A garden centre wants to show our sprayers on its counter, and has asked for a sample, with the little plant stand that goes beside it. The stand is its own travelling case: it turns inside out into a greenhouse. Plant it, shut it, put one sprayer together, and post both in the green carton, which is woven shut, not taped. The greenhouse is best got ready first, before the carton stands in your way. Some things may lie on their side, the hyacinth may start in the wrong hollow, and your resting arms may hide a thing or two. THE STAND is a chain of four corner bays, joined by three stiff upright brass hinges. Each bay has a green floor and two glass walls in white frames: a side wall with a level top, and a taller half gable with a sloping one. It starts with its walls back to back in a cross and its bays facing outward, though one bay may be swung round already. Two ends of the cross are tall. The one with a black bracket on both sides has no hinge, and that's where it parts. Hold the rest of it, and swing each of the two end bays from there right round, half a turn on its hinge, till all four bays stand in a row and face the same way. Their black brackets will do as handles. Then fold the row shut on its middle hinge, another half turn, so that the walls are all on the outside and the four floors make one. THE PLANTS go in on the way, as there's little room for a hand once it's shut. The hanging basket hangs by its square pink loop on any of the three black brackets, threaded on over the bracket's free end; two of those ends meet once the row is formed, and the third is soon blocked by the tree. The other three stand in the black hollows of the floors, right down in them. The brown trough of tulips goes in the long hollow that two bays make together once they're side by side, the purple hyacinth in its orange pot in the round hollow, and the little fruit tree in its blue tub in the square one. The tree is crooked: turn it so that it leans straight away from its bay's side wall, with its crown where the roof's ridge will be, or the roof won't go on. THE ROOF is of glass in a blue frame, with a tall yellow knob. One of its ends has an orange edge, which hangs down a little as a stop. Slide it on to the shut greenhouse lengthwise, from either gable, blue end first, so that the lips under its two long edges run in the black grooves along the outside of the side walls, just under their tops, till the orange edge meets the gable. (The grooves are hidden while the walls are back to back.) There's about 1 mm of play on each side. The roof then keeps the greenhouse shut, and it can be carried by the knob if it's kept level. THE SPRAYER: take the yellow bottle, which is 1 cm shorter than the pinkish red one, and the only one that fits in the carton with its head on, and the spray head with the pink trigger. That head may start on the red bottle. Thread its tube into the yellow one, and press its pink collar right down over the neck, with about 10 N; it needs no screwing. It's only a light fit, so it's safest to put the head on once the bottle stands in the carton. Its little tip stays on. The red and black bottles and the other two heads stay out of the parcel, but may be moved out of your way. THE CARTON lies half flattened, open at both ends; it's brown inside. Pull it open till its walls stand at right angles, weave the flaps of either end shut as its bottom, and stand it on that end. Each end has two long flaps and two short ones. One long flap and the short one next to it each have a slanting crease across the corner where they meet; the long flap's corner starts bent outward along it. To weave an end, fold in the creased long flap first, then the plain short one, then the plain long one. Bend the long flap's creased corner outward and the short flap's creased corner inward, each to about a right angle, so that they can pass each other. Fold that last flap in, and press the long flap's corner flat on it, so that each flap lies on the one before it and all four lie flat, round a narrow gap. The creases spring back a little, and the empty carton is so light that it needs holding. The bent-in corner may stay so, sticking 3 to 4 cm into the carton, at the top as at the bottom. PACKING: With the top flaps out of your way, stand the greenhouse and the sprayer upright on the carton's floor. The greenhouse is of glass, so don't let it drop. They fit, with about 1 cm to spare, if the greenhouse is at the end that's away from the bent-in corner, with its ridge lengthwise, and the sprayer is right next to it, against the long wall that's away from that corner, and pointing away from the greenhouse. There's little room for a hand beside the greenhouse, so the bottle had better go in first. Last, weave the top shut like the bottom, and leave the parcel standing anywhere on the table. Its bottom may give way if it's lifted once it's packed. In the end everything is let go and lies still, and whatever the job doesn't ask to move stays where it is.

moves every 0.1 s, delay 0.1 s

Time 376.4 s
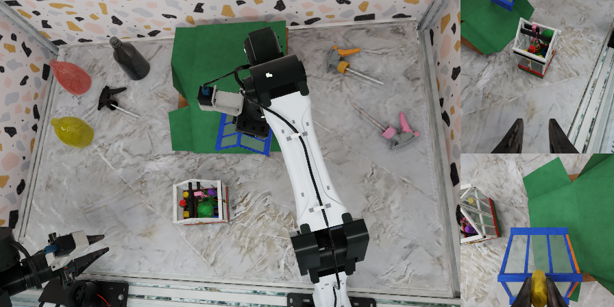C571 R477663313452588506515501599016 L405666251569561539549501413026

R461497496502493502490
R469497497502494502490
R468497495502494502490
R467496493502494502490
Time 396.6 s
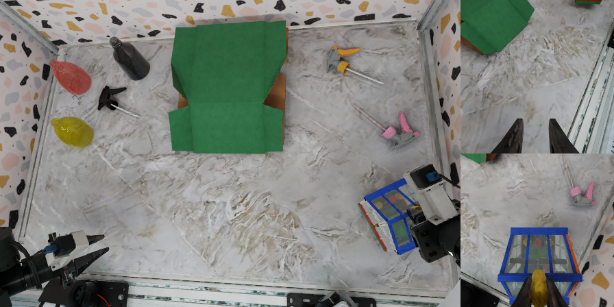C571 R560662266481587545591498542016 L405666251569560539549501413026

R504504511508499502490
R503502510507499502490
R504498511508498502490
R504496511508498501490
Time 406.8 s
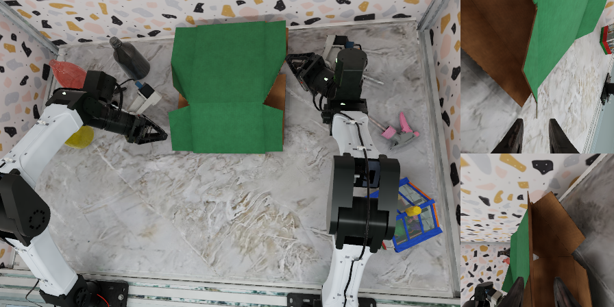C571 R507685364435528571533594494033 L424692320573568492554436446026

R495493506506501500500
R495493506506501500500
R495493506506501500500
R495494506506502500500
R495494506505502500500
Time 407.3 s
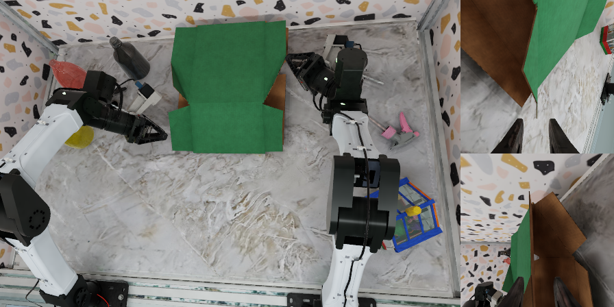C571 R507684364435527571533594495033 L424692320573568492554436446026

R495494506505502500500
R495495505505501500500
R495495505505501500500
R495495505505501500500
R495495505505501500500
R495495505505501499500
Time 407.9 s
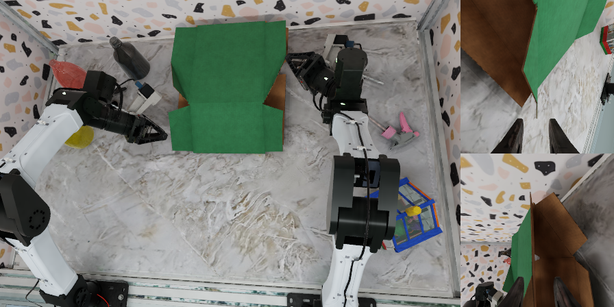C571 R506684364435527571533594495033 L424692320573568492554436446026

R495496505505501499500
R498497504504502499500
R500497504503502499500
R501498504503503499500
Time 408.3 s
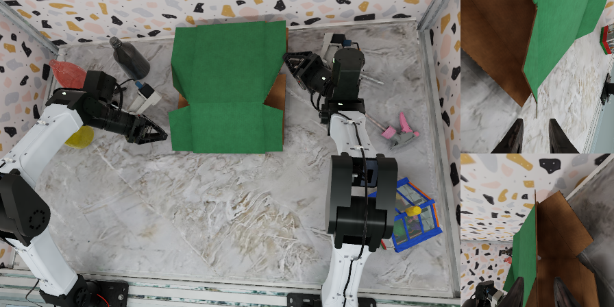C571 R505683365434525571533594498033 L424692320573568492554436446026

R501498504502502499500
R501498504502502500500
R501499504502502500500
R501499504502502500500
R501498504502502499500
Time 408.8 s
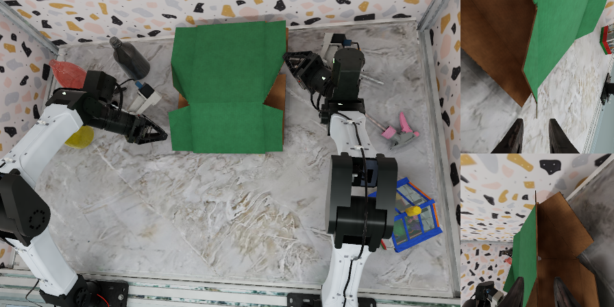C571 R505684365434525571533594497033 L424692320573568492554436446026

R501498503502502499500
R501497503502502499500
R501497503502502499500
R501497503502502499500
R501497503502502499500
R499498512502500499500 L508506499
R497498521501497499500 L515513499501499501500
R494499527500494499500 L522520499
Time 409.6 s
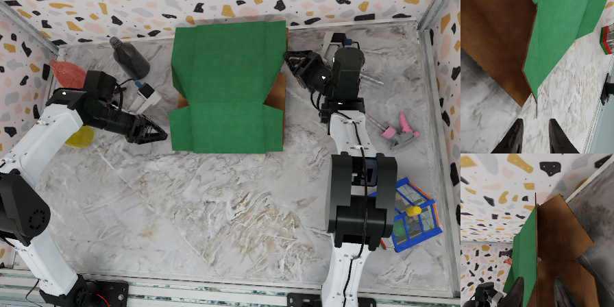C571 R505682368434524572533594499033 L425693320573568493554436446026

R492504524497492499500 L525524497
R493509512496493499500 L517518500
R491512508495494499500 L508512502
R490512506495494499500 L501508503
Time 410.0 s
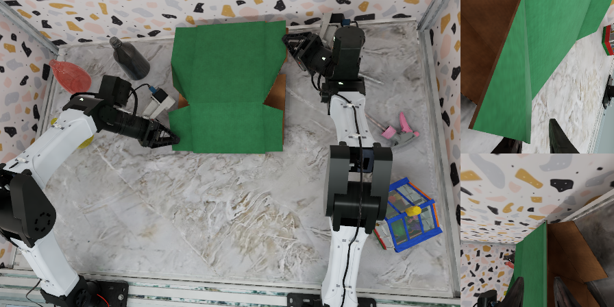C571 R505681376432524569534594501033 L431697318573568492554435446026

R490510509496494499500 L499507501
R492508505497495499500 L498507499
R492509502497496499500 L498507499
R492509501497497499500 L498507499
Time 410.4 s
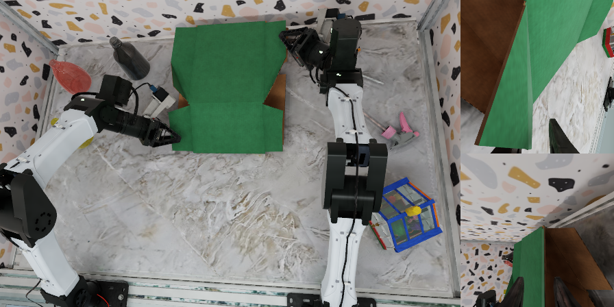C571 R503683379429526566534594500033 L432697319574567493554435446026

R491508503498498499500 L498508498
R490508503 L498508498
R490508503 L498507498
R492507503 L498507498
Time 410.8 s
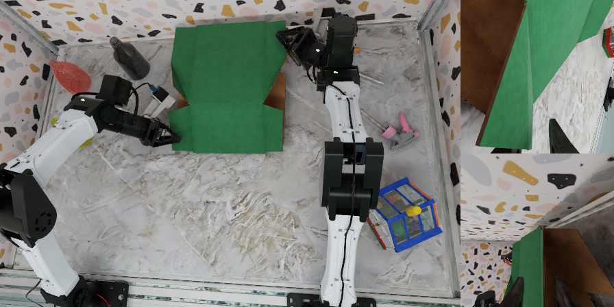C571 R501684381428526565534594499033 L432697319574567493554435446026

R496506503 L498507498
R499505502 L498507498
R501505501 L498507498
R501505501 L498507498
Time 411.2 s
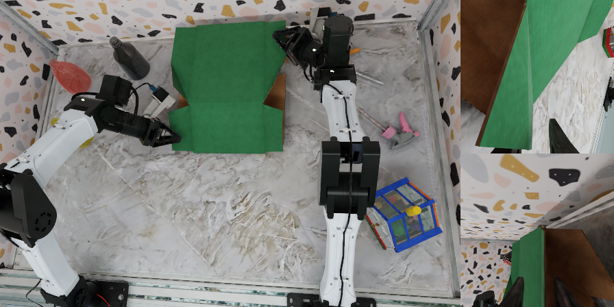C571 R499684381428526564534594500033 L432697319574567493554435446026

R501505501 L498506499
R501505501 L498503500
R501505501
R501505501
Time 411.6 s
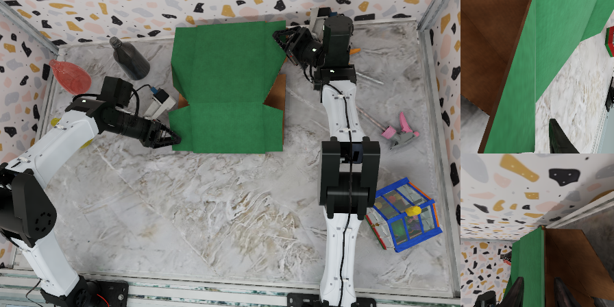C571 R499684381428526564534594499033 L431699319573568493555436446026

R501504501
R501503500
hold
hold
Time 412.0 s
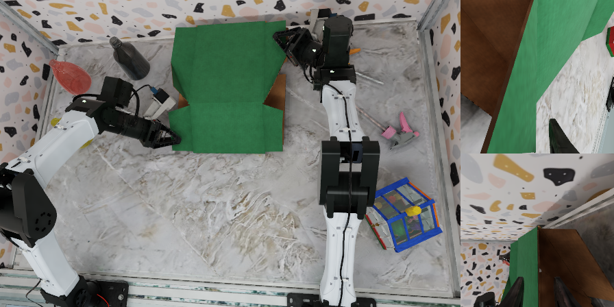C571 R499685381428527564534594498033 L431699319572569493555436446026

hold
hold
R500499500501500500468 L500499500500500500474
R500500500500500500468 L500499500500500500474
R500500500500500500487 L500499500500500500490
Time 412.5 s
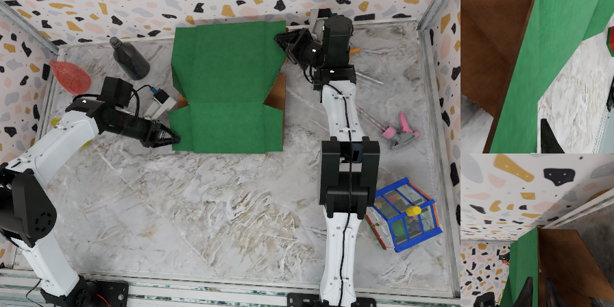C571 R499685381428527564534594499003 L431699319572569493555436446003

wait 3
R499494495501500500498 L499497497503501499498
R498487491 L497495495506502497498
R496480481503500500498 L495494488512504496498
R495471473504500500498 L493492485518505495498
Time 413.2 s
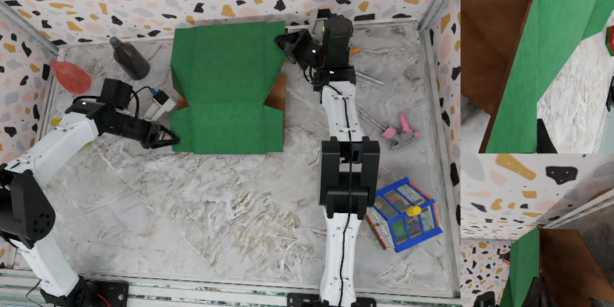C571 R499685380428527564534594500003 L431699317574567493554436445003

R494464467505500500498 L492491484524506496498
R494459467507501500498 L491491487528507496498
R496456466509501501498 L491491490531508496498
R496454466510501501498 L492491492532508496498
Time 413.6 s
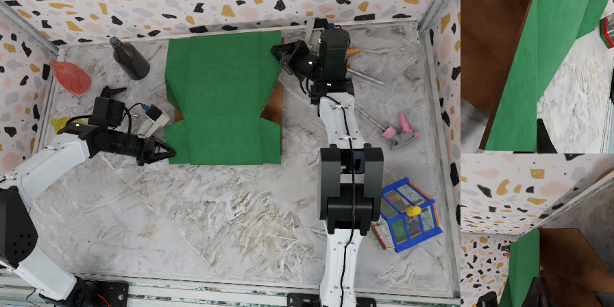C571 R496681369428527564535594500003 L428699307578563500547441434003

R496454465511501501498 L492491493533508497499
R495455464512500501498 L492491493532508497498
R494458462511500501498 L491492492532508498499
R494460461511500501498 L491492492532509498498
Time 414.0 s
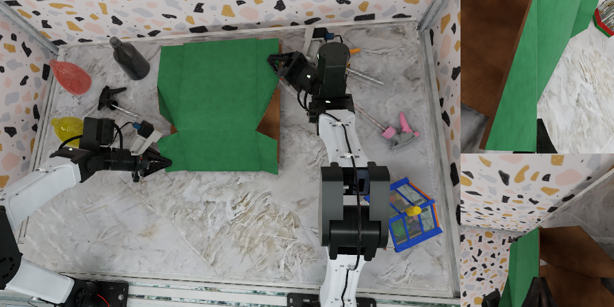C571 R494673358428523566536593506003 L426698301582557509540456420003

R493463459511500501498 L491493491532509499498
R493465458511500501498 L491493491532509499499
R492468458511499501498 L491494490532508500498
R492471457510499501498 L491494489531508500498
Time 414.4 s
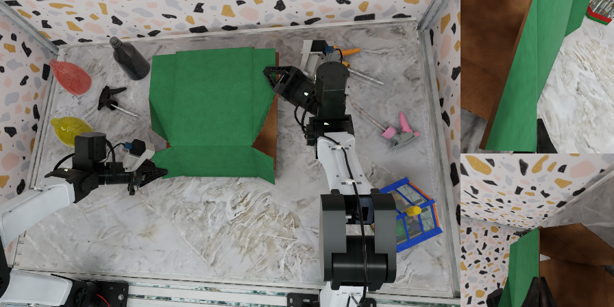C571 R492668347429519567536593511003 L424698296584552514533472410003

R492474456510499501498 L492494489531508500498
R493476455509499501498 L492495488531509501498
R492479455509499501498 L492495488531509501498
R492481455509499501498 L492496487530509502498
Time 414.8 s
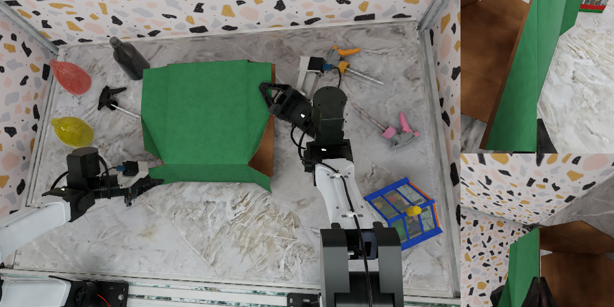C571 R489663333429515569537591518003 L421699289587545520525496403003

R492484455509499501498 L492496487530508502498
R492486457509498501498 L492496488529508502498
R494488467507498501498 L494495492524506502498
R495490472506499501498 L495495494521506502498
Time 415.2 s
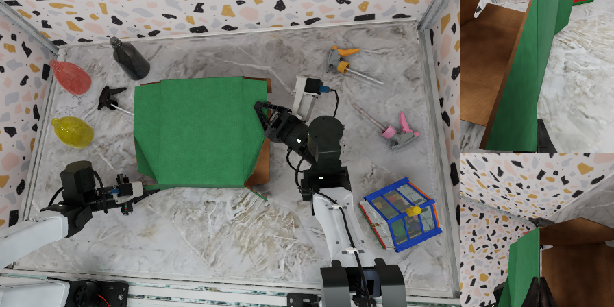C571 R487660322429511569537590524003 L419699284589540523518517403003

R496492475505499501498 L496496495519505502498
R496493475505499501498 L496496495518505502498
R497494477504499501498 L496496496516504502498
R497495481504499501498 L497496497514503502498
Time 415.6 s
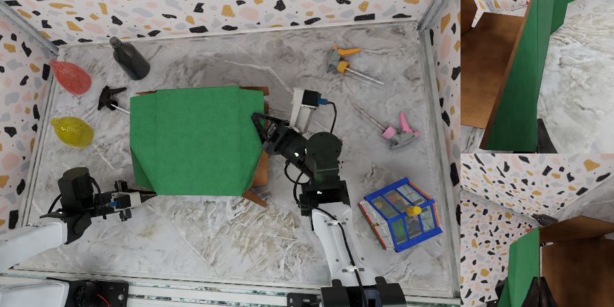C571 R485660316428508569537589528003 L418700282589538525514528405003

R498496483503499501498 L497496498512503502498
R498498484503499501498 L497497498512503502498
R498500484 L497498498511503502498
R498501484 L497500498511503502498
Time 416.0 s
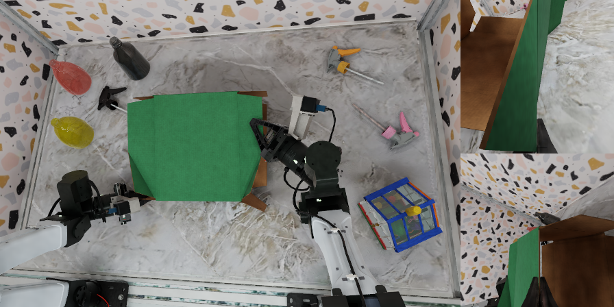C571 R485660314428507569537588530003 L418700281590537525512534407003

R498501486 L497500499509503502498
R498501488 L497499499507502501498
R499501490 L498499500506502501498
R499501491 L498499500505501501498
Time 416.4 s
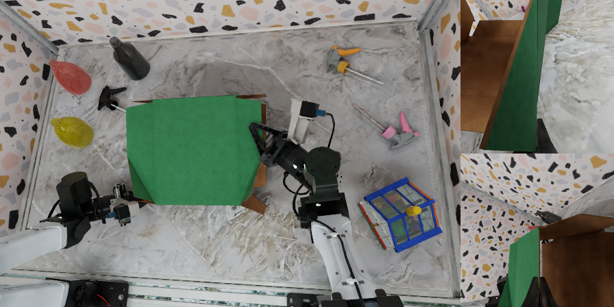C571 R484660312427506568536588531003 L417700280590536525510539408003

R499500492 L498499501504501500498
R499500492 L498499501504501500498
R499500492 L498499501504501500498
R500500492 L499499501504501500498
R500500492 L499499501504501500498
R500500492 L499499501504501500498
R500500492 L499499501504501500498
R500500492 L499499501504501500498
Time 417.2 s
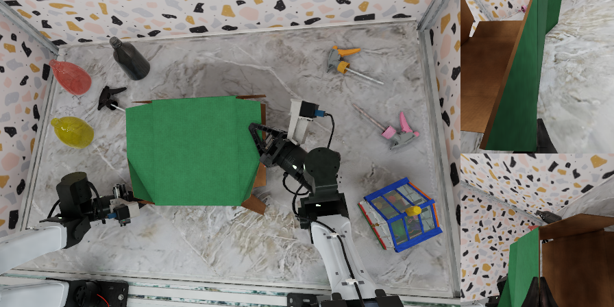C571 R484660311427506568536588531003 L417700280590536525509540409003

R500500493
R500500496
R499500498 L499498501
L499498501
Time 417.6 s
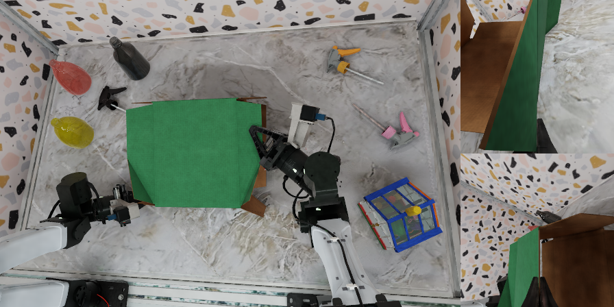C571 R484660310428506569536588531003 L417700280590536525509542410003

L499498501
L499498501
L499498501
L500498501
L500498501
L500498501
L499498501
L500498501
L500498501
L500498501
L486493497501500500524
L473488493501500500524
L476488493500500500517
R500498500 L486476489494502498492
